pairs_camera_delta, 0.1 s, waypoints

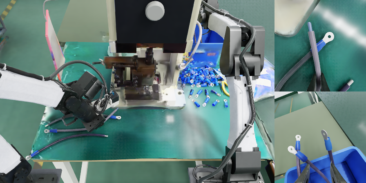R 275 -329 1028, 10 -32 94, 94 33 2, 34. L -133 112 829, 30 43 85, 58 63 -52, 6. Camera 708, 2 -67 -74

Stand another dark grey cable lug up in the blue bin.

R: position x=-2 y=-12 z=-44 rotation rx=+2.4 ry=-0.2 rz=+0.4 grip=+1 | L: position x=-3 y=+12 z=+1 rotation rx=-2.8 ry=-0.3 rz=+0.8 grip=-6
